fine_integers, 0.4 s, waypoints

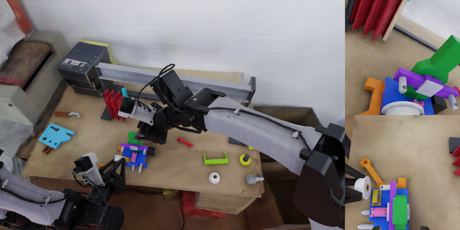R 252 109 141, -2 71 -71, 100 5 1, 34. L 179 169 60, 98 -9 -18, 1 -87 49, 29. Camera -49 -39 673, 57 10 -81, 17 -99 0
25161,10935,14111,-17128,-18022,-7245,3370,17936,16913,6032,20985,4609,17133,2905

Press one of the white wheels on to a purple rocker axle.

24976,13045,11576,-17098,-17996,-7251,3426,17936,16913,6033,21002,4599,17105,1568
